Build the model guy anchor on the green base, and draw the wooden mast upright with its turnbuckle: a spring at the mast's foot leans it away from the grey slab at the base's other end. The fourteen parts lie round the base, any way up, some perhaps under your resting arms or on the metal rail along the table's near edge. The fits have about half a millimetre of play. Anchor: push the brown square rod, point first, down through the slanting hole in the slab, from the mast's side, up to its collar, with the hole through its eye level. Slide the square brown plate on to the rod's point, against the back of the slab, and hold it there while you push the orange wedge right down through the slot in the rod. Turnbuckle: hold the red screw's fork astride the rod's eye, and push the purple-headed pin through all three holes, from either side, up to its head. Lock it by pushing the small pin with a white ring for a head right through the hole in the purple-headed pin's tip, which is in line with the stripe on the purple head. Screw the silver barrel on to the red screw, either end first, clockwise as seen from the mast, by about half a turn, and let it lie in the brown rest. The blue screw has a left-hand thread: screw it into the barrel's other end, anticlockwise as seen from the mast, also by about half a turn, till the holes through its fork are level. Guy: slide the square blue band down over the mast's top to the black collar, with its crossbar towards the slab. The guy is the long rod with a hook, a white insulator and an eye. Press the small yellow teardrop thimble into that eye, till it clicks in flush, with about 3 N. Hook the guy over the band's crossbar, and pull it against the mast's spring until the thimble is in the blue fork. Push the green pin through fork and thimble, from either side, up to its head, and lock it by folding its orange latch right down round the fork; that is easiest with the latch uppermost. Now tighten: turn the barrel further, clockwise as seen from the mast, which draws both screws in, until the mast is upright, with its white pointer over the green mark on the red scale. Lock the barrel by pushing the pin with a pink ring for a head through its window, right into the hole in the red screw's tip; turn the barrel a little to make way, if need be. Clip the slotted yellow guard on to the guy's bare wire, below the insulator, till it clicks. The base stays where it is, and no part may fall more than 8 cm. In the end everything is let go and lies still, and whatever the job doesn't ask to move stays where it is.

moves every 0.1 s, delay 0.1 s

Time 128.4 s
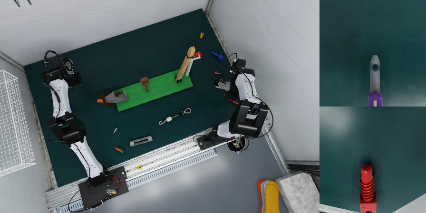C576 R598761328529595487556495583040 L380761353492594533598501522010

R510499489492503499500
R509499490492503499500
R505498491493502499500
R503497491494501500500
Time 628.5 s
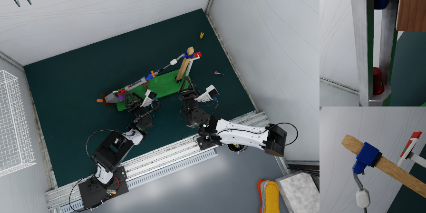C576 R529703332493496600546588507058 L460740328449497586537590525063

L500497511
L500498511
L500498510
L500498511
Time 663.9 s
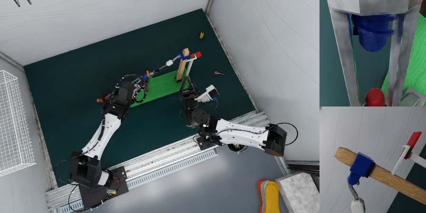C576 R529703333493496600547588507058 L456740334494574567556558441029

L503503496477517493490
L504503496477518493490
L504503496478518493490
L503502496478518493490
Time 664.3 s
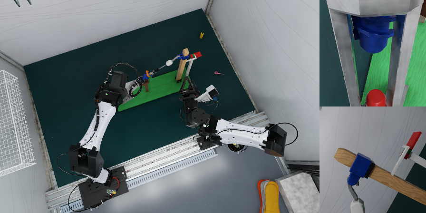C576 R529703333493496600547588507058 L456740334508588547551536422029

L502502496478517492490
L502501495478516491490
L502501495478516491490
L502501496485512493490
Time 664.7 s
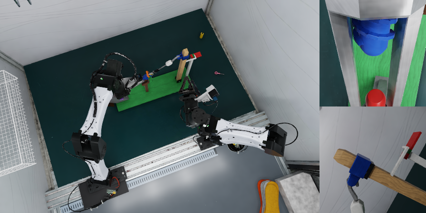C576 R529703333493496600547588507058 L455740334520596522542511410029

L502501496492509495490
L502501497498505497490
L502500498499504498490
L502500498499503498536
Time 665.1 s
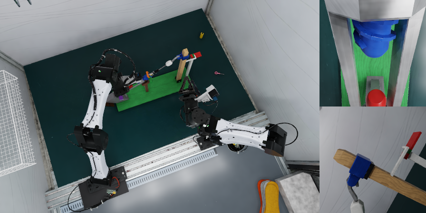C576 R529703333493496600547588507058 L456740333525596512536502407029

L502500498499502498536
L502501499499502498529
L502501498499502498500
L502501498499502498500
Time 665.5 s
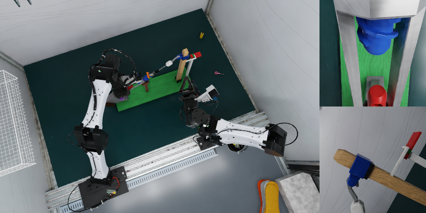C576 R529703333493496600547588507058 L456740334525596512536502407063

L501501498499502498500
L501501498499502498500
L502497497506499501500
L503493496513496503500
L501489494519492506500
L501477500526490507500
L502476507530489508500
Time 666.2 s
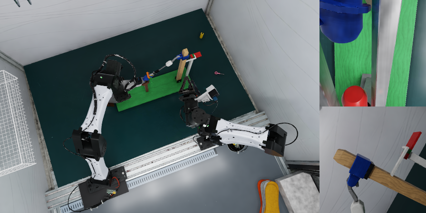C576 R529703333493496600547588507058 L455743330520596519540509409063

L500482511530487508500
L498491514529486508500
L497495515529486508500
L497495516526487507500
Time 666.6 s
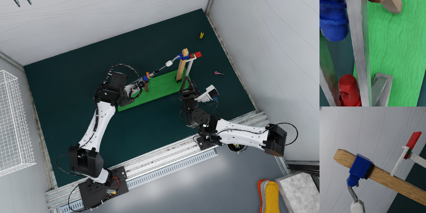C576 R529703333493496600547588507058 L456741329508589544546535419063

L496493516523489506500
L497492515519491504500
L496490513517492503500
L496488511515493502500
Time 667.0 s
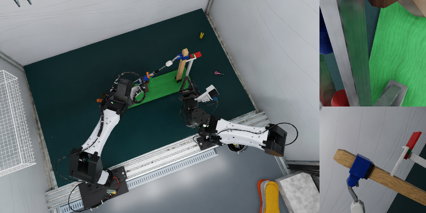C576 R529703333493496600547588507058 L457744331498581558550551430063

L497485509513495501500
L498484507510497500500
L498485504508498500500
L498486503506498500500
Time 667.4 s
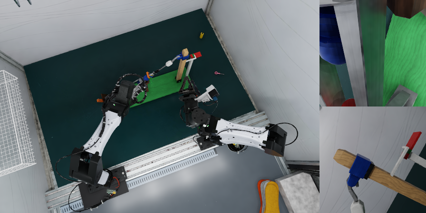C576 R529703333493496600547588507058 L456744333495577564551557435063

L498488501505499500500
L498489500505499500500
L499489500505499500500
L498489500505499500500
L498489500505499500500
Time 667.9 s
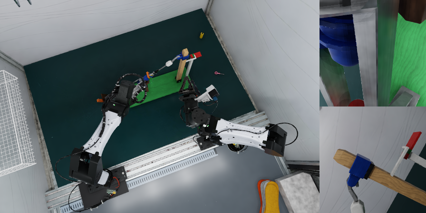C576 R529703333493496600547588507058 L456744333495576564551557436063

L499489500504499500500
L499489500504499500500
L498489500504499500500
L499489500504499500500
L499489500504499500500
L498489500504499500500
L498489500504499500500
L499489500504499500500
L499489500504499500500
L498489500504499500500
L499489500504499500500
L499489500504499500500
L498489500504499500500
L498489500504499500500
L499489500504499500500
L499489500504499500500
L499489500504499500500
L498489500504499500500
L498489500504499500500
L499490500504499500500
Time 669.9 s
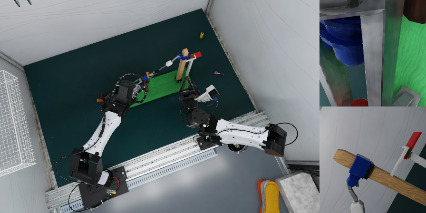C576 R529703333493496600547588507058 L456743333494576565551558437063

L499492500503499500500
L500493500503500500500
L500493499503500500500
L498492500503499499500
L495491500503499499500
L495492500503499499500
L497492500
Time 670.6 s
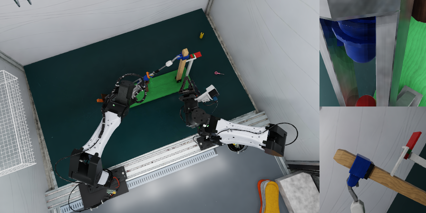C576 R529703333493496600547588507058 L456742333494575566552559438063

L498493499
L498494499
L498494499
L498494499
L498494499
L499495500
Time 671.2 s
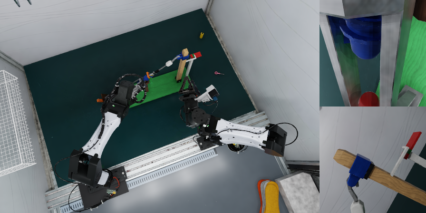C576 R529703333493496600547588507058 L456741333494575566552559438063

L499497501
hold
hold
L499501500
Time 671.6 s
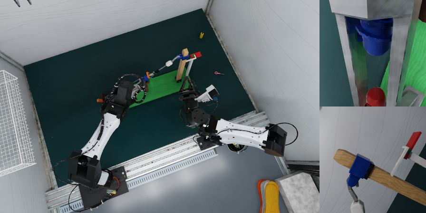C576 R529703333493496600547588507058 L456740333494573568552560439063

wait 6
L499501500500500500460
L499501500500500500460
L499501500500500501460
L499500500500500501471
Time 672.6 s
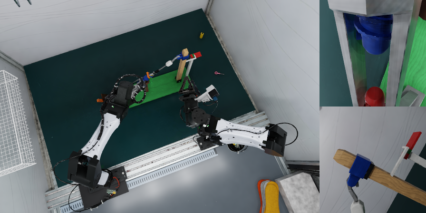C576 R529703333493496600547588507058 L456740333494573568553560439030

L499500500500500501471
L500500500500500501471
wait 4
R501502506499498492483 L500500500493503498490
R501504512498496484483 L501500499486507496490
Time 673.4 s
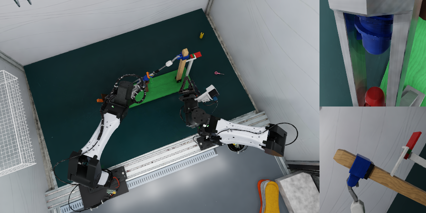C576 R529704333493496600547588507054 L456740333495574567552560439029

R502507517497494477491 L501501499480510493490
R500507517496491474500 L504504499477513492490
R498509516495489473500 L504504498476514492490
R498510515493488472500 L505503498476514491490
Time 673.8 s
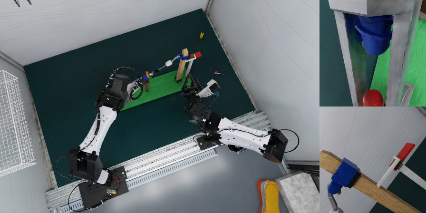C576 R532706338493501600563578504042 L455739333504585553551544426029

R500513515492488472500 L505503497476515491490
R502514515491488472500 L506502496477515490490
R505516513490487473500 L505502497484511493490
R506517512489487474500 L504502498491507495490
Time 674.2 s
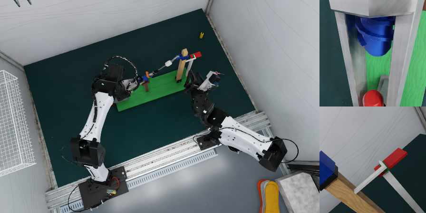C576 R535711344488512599581558503042 L455740333515594531543522412029

R508517511488486475500 L504502498496504496490
R509516510487486475500 L504502499497502497490
R511516510486486476500 L504502499497502497535
R512517509486485476500 L504502499497502497535
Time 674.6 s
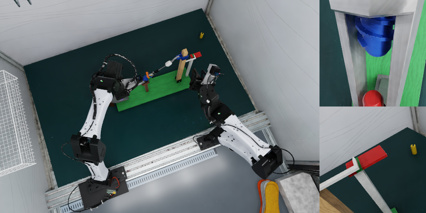C576 R542717349486528595593537502042 L455740333517595528541519411032

R514519509485484477500 L502493497497502497529
R515520508485484477500 L501486494496501497500
R516516508485483479500 L499479492496501497500
R516514508485482479500 L499478488495502497500
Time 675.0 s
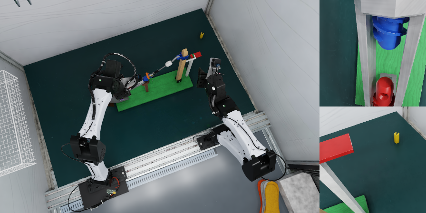C576 R550723353487546588599516506042 L455736334518594529541520411063

R517513509485481480500 L500487487494502497500
R516513509486480480500 L501495488494502498500
R516514509486479481500 L503501489494502498500
R516514509486479482500 L503501492495502497500
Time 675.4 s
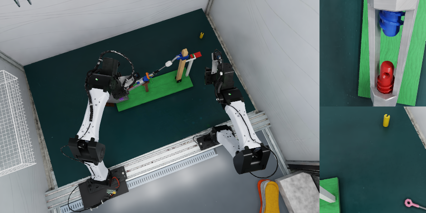C576 R559728358489563577599497516042 L453732333518594528542519411063

R515515510486478483500 L504500493496502497500
R515515510486478484500 L504500494497502497500
R514517509486477484500 L504500495497502497500
R513517507486477485500 L504500494497502497500
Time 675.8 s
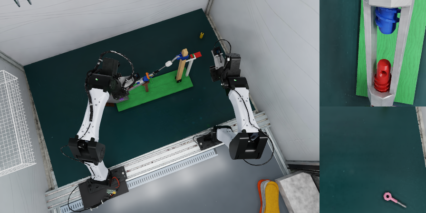C576 R567734362490577564593484534042 L453732332518594528542518411063

R511518506486477486500 L504500495497502497500
R510519505485477487500 L504500495497502497500
R509521504485476488500 L504500495497502497500
R509522503484476489500 L504500495497502497500
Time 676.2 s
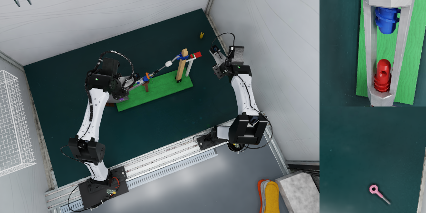C576 R572740365491587549581478554042 L453732332518594528542518411063

R507523501484476490500 L504500495497502497500
R506523499484476490500 L503500495497502498500
R506523497484477491500 L502500497
R507523496484477491500 L501501498
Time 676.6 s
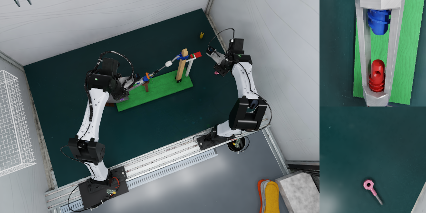C576 R574747367492594534564479574042 L454731331520595526541516410063

R507523495483477491500 L501502499
R506524494483477491500 L501503499
R504523492482477492500 L500503500
R503523490481476492500 L500503500
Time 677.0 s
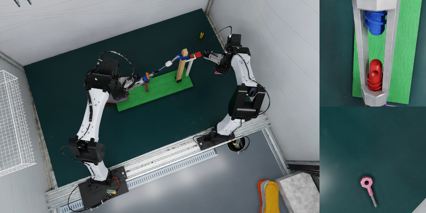C576 R577754369496598519545485588042 L454731331520595526540516410063

R505520490483479494500 L500503500
R506517491485482495500 L500503500
R504511490488487497500 L501503500
R505506492491491498500 L500503500
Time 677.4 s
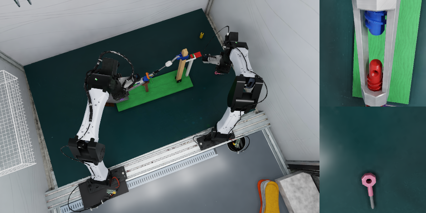C576 R579760369500600507528494596042 L454731331520595526540516410063

R506504493493495500500 L500502500
R507503494494497500500 L500503500
R507504495494498501500 L500502500
R509505494494499501500 L501503501
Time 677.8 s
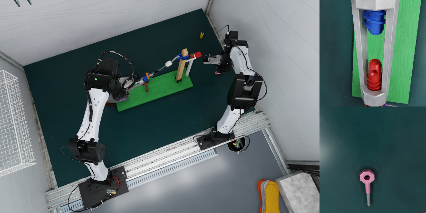C576 R581760369502600505522495597042 L454731331520595525540516410063

R508505494495499501500 L500503501
R505505493495499501500 L501502501
R501505493495499501500 L501502501
R499505493495499501500 L500503501
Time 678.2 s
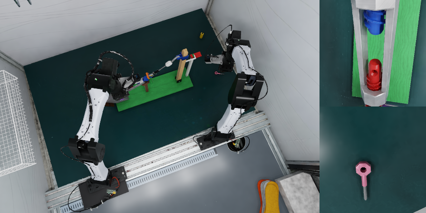C576 R583760370502600504522495598042 L454731331520595525540516410063

R499505493495500501500 L500503500
R499505493495500502500 L501504500
R499505493495500502500 L501504500
R499505493495500502500 L500504500
R499505493495500502500 L500504500
R499505493495500502500 L500504500
R499504494495500501500 L501504500
